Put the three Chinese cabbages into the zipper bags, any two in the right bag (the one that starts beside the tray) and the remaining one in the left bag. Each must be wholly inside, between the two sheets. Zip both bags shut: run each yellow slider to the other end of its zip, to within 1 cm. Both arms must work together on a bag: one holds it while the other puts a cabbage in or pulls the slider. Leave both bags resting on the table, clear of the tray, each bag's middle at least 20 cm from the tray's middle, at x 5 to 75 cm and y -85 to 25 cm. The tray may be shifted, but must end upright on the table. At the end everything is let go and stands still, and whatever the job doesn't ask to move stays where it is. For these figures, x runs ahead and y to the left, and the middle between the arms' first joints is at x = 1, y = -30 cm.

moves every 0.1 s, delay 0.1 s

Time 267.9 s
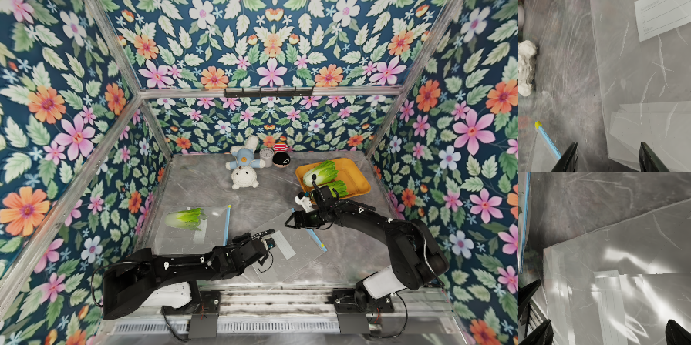C550 R532700347433573510573563528083 L491705335519572567528561426048

R510516501498492503500 L542513498483517488500
R509522501498493502500 L534515495489514490500
R504525498498494501500 L528516497494510491500
R498523496499495501500 L524516498497508491500
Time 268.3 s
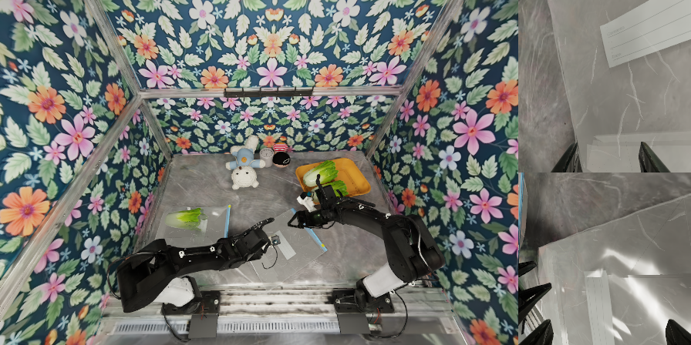C550 R535705348432573506571565528083 L497711335527579555524549416048

R496522499500496502500 L519519499499507492500
R495516501501497501500 L510514503499506493500
R494511501 L500514506497506496500
R492505501 L488515512495506499500
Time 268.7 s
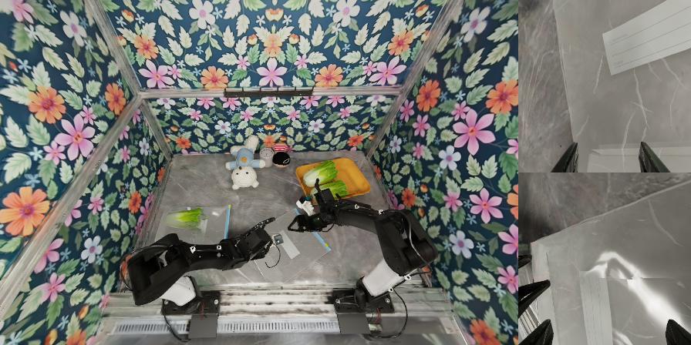C550 R535709347431572504570565529083 L500712338533575557528550418048

R491505500 L483515517495506501500
R488505497 L480515521495507502500
R485506496 L480515523495508503500
R487506497 L485515517495509503500
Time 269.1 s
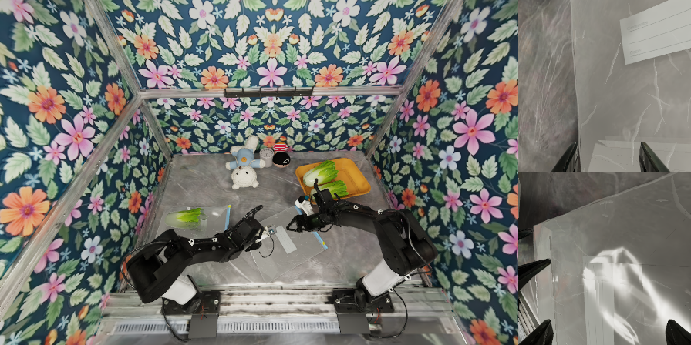C550 R533709347430571505569565532083 L493713348533575558531549419048

R485507497 L487514519495510503500
R484508497 L488513521495510502500
R483508497 L489512522495509501500
R480508498 L491512524495509501500
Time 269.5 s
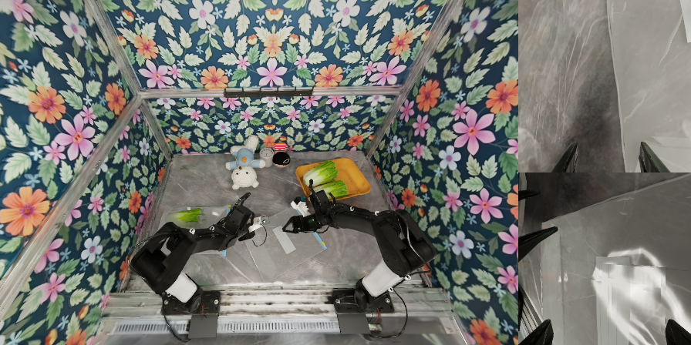C550 R528708346429570504567566533083 L487714359531576558530550419048

R478509498499502498500 L493510526496510500500
R482510499499502498500 L498508520496509499500
R481508502499503498500 L502503521498509497500
R480507504500503499500 L504503519498510497500
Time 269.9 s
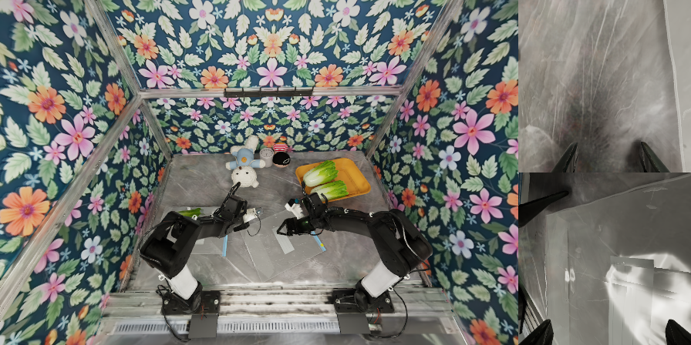C550 R523709344430571503568566532083 L482716368529578555528548417048

R479506504 L504503520498509497500
R479504506 L504503518499508497500
R485502507 L507500508499508496500
R490499508501502498500 L509497502499508496500
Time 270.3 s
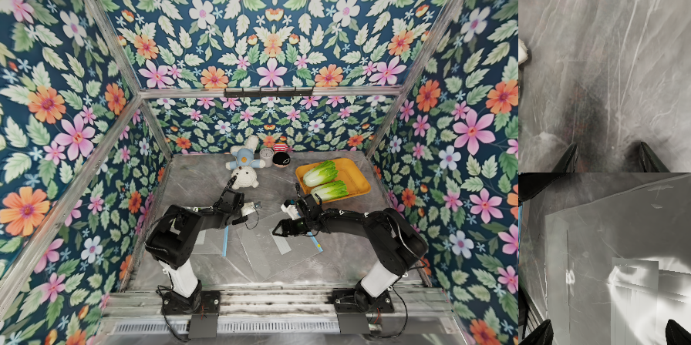C550 R518709343429571503568566531083 L480716374530579554527548416048

R493487507 L510485499498507496500
R494476507 L510473499499507496500
R501465506504497498500 L507468494500506495500
R509457505508493498500 L504467490502506494500
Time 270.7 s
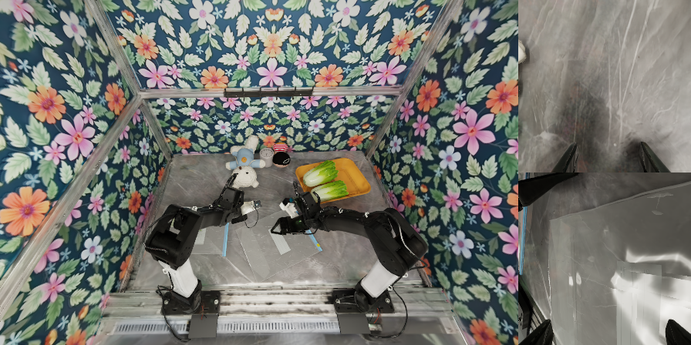C550 R517702344430571503568565533083 L480711374529580553526547415048

R515458504510490497500 L502473486501506495500
R520460502510488496500 L500480482500506495500
R521463500510486495500 L499486478498506496500
R520465498509485496500 L500488478498506496500
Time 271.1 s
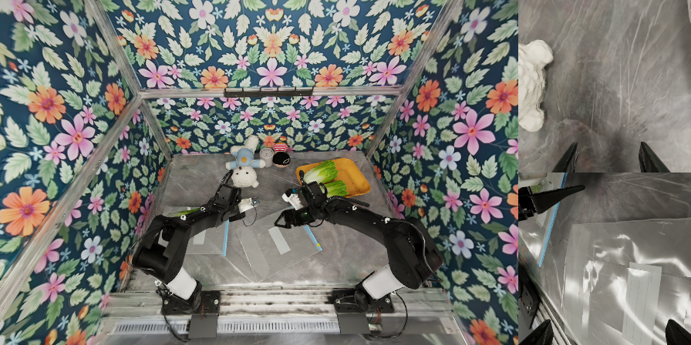C550 R522690346431572505566560544083 L478704370530579554526548416048

R523466501510483496500 L505486479500506496500
R527467504511482496500 L509486479501506496500
R523475503509484496500 L511489481501506497500
R525482505510482496500 L522490481505504500500
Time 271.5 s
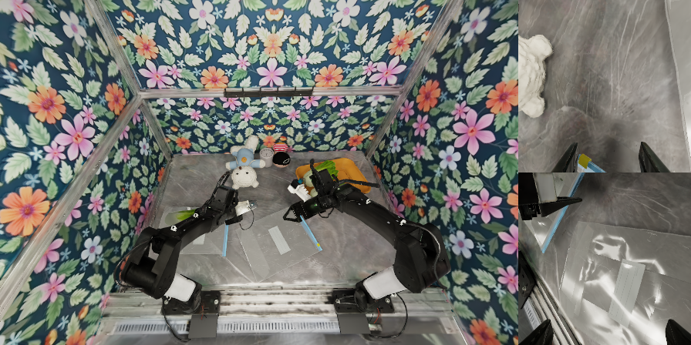C550 R531679350433574505561551561083 L477700365530578554525549416048

R528488508511480496500 L532492480508502503500
R522493508509484497500 L528494484507501502500
R523502513509483496500 L528492490509498501500
R524508515508481496500 L528491495511495501500
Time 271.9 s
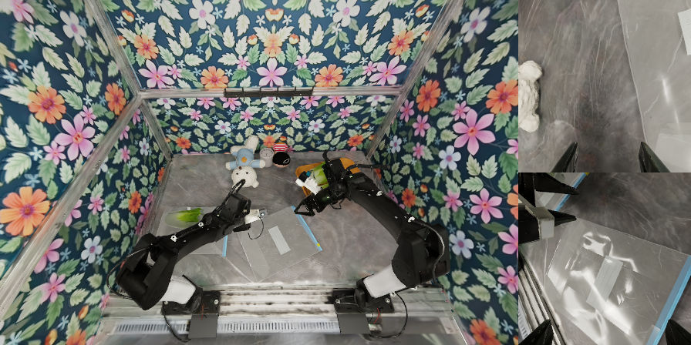C550 R539676353435576505555542572083 L486700358527578557519554418048

R522508517508482497500 L530491495511496501500
R527510521509483498500 L534492493512497501500
R526510520510482498500 L533493496512495502500
R525510522510482498500 L533492498512495501500
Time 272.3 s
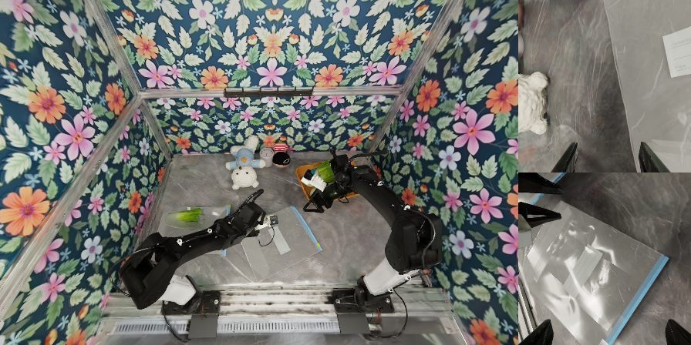C550 R548678361437578503545533583083 L494700353520574564515563424048

R527512524510482498500 L537488498512495500500
R527513523511481498500 L538486498513495500500
R526513522510482498500 L536487498512495500500
R528514522510482497500 L535491495512495501500
